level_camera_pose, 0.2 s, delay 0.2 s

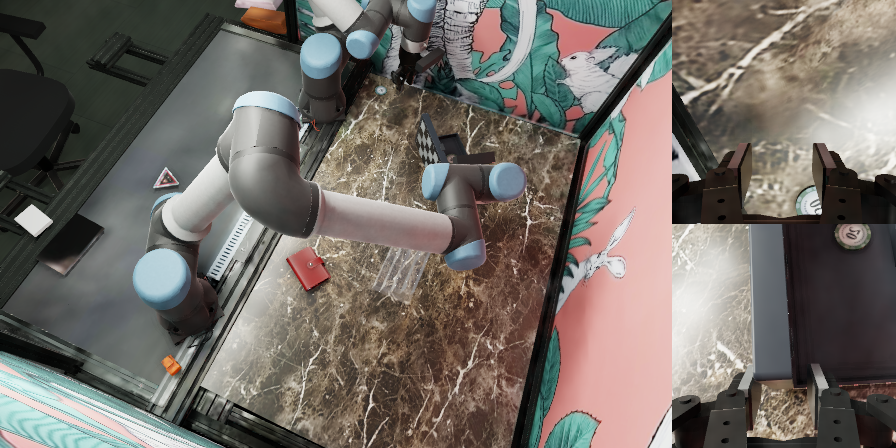R 313 1021 624, -11 89 45, 98 4 17, 28. L 221 1070 1056, -2 100 3, -74 1 -67, 37. Camera 1135, 0 89 46, 100 0 0
R578755406489589545598504517028 L555767514498600503426501433037

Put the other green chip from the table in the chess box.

L544772523499600500438499421037
